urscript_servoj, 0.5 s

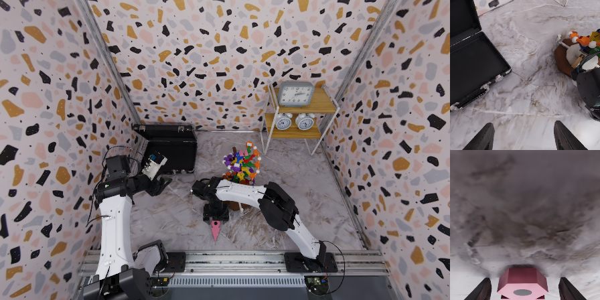R joints 62 133 105 -69 -13 61, 158 83 16, -25 0 -97, 1 -100 0, 60. L joints 20 59 60 -59 39 46, 257 288 239, 61 -46 -64, -60 -80 0, 58. Camera -129 62 879, 64 -2 -77, 0 -100 2
servoj([1.0849, 2.3127, 1.8382, -1.2077, -0.2305, 1.0714]) # right
rq_move(92) # right
servoj([0.3502, 1.0259, 1.0496, -1.0218, 0.6802, 0.7941]) # left
rq_move(97) # left

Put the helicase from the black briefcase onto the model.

servoj([1.0911, 2.3077, 1.8243, -1.1915, -0.2335, 1.0872]) # right
rq_move(89) # right
